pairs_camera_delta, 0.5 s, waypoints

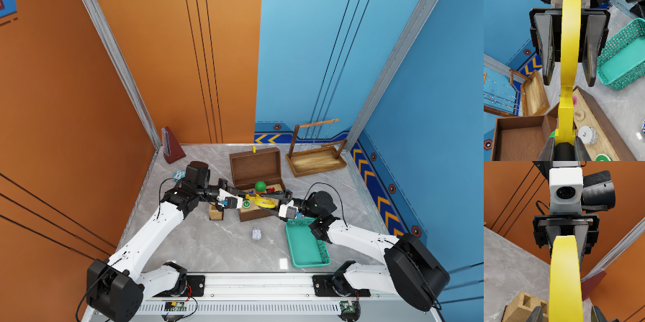R 72 138 683, -98 -17 -1, 17 -98 -3, 39. L 5 123 700, 93 13 35, -15 99 3, 16. Camera 879, -1 -65 -76

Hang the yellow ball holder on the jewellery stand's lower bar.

R: position x=-13 y=-6 z=-2 rotation rx=+0.8 ry=+0.0 rz=+0.9 grip=-1 | L: grip=-16
